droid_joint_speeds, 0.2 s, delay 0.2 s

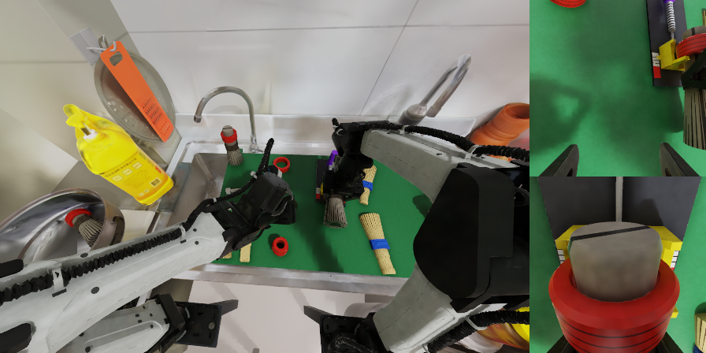R joints 6 113 86 -68 -1 13, 343 -191 57, -9 1 -100, -12 -99 0, 53. L joints -42 86 46 -7 -2 -40, 292 -30 87, 52 -44 -73, -15 -89 42, 62. Camera 78 -2 556, 55 7 -83, 7 -100 -3

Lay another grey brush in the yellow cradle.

[0.01, 0.01, 0.03, -0.04, 0.01, 0.01, 0.86, 0.00, 0.00, 0.00, 0.00, 0.00, 0.00, 0.34]
